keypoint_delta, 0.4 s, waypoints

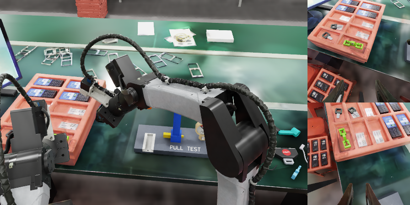R -156 541 579, -63 71 33, 39 -8 92, 21. L -260 521 450, -20 63 75, 97 2 24, 50. Camera 730, 0 64 76, 100 0 0

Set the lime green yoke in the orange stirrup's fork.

R451525523502505461486511457 L501493495497495502506498503
